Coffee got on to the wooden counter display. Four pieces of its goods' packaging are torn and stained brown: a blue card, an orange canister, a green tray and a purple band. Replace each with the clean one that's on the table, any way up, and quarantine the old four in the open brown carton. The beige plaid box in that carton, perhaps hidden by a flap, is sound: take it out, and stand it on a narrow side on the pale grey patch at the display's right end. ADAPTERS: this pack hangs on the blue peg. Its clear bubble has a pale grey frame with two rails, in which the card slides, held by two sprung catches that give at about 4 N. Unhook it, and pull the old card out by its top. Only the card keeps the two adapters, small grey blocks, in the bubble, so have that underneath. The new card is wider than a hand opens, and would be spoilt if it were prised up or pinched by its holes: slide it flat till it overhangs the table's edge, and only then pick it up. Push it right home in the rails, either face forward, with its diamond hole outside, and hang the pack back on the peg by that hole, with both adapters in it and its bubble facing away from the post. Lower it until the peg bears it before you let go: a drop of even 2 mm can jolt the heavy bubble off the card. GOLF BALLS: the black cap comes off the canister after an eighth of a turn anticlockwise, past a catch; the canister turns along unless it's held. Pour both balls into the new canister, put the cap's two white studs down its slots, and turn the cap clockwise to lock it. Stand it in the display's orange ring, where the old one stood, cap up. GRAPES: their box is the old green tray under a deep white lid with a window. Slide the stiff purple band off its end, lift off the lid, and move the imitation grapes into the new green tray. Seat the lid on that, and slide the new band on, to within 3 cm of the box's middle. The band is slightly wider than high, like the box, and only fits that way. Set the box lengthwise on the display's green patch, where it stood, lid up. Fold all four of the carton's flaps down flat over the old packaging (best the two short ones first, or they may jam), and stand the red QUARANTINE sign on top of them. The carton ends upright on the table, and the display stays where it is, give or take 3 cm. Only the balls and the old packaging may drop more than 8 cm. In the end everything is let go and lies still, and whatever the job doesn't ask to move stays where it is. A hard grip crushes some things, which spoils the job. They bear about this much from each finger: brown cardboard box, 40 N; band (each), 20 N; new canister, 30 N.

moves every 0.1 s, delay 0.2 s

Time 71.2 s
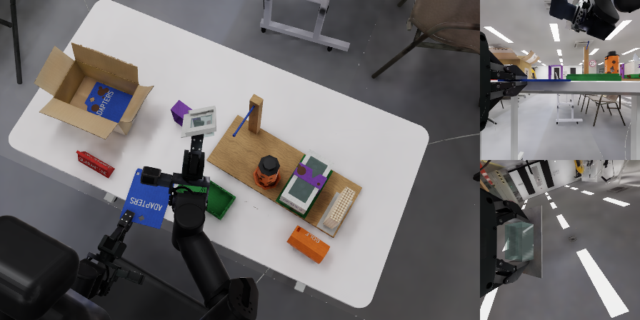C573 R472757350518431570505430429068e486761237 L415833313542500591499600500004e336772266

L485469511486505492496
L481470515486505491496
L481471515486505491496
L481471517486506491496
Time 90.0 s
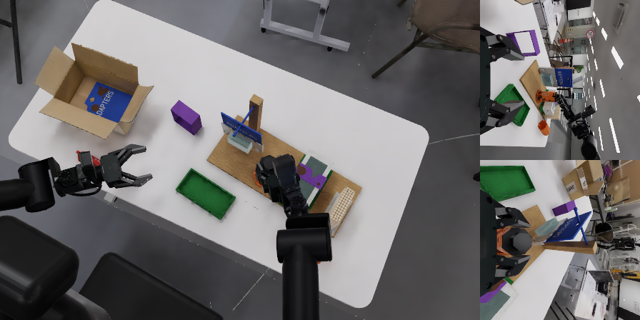C573 R516801340472557577594500534054e516737219 L434804342596511527527500404075e317758300

hold
R500500500500500500460
R500500500500500500460
R500500500500500500460
R500500500500500500467
R500500500500500500467
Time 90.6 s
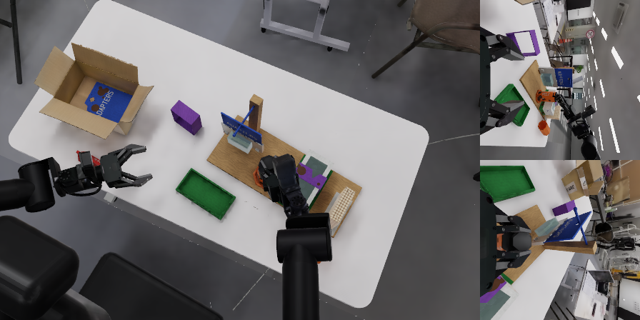C573 R516801340472557577594500534034e516737219 L434804342596511527527500404075e317758300

R500500500500500500467
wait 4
R499487500 L514501504
R498475500 L529503508
R485476502 L532500508
R472485502 L527500508
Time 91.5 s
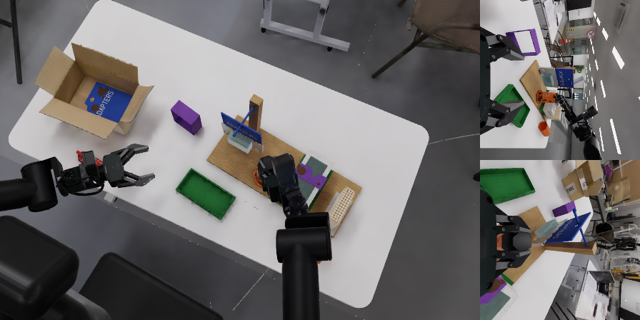C573 R515799339472558576594501534034e517736218 L438805343596511527527500404075e319759300

R463493500 L524501507
R464497498 L514500504
R463498499 L505499502
R461499500500500500490
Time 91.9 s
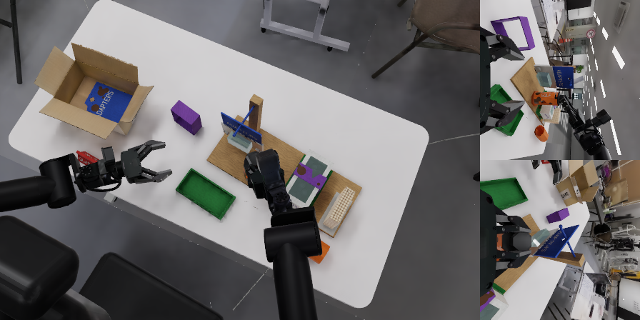C573 R502793340473558577594500533034e517735217 L449806346596510527527500404075e328763301

R472499500
R472497502e493511501
R470497505500501500490e491513505
R461494507501501502490
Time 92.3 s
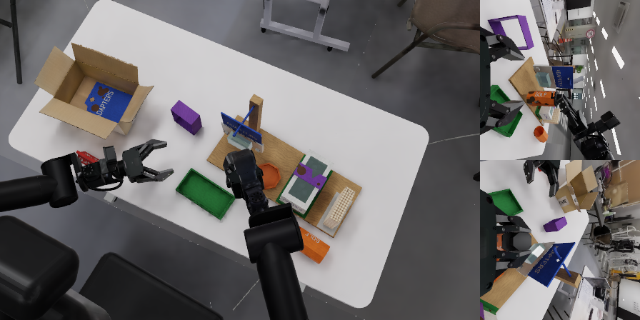C573 R492793340474558577594499533034e516737217 L449806346596511527527500404075e329763301

R473496504
R474495506501501501490
R470494510
R463492511501501501490
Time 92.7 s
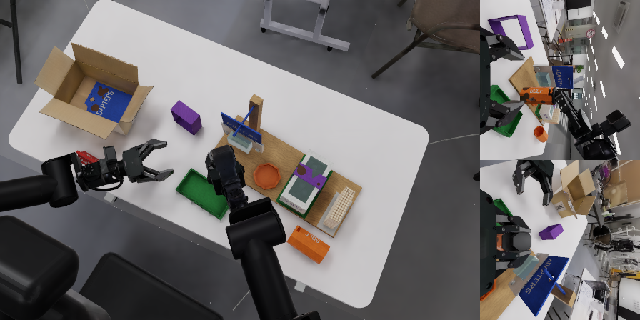C573 R480792343475558578595500531034e513742220 L449806346596511527527500404075e329763301

R475493508
R479493507
R482495508500501500490
R481494508
